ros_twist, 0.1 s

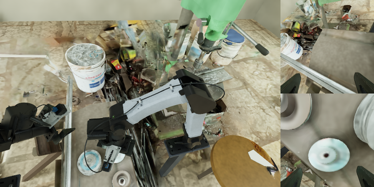R 38 -68 45, -1 2 -100, 51 86 1, 91. L 169 108 125, 44 -73 -53, -90 -38 -22, 92. Camera -229 -3 739, 59 -27 -76, -28 -95 13

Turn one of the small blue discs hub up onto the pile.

right_twist: {linear: {x: 0.000, y: 0.000, z: 0.000}, angular: {x: 0.00, y: 0.00, z: 0.00}}
right_gripper: {position: 0.092}
left_twist: {linear: {x: 0.003, y: 0.001, z: 0.005}, angular: {x: 0.00, y: 0.00, z: 0.00}}
left_gripper: {position: 0.092}
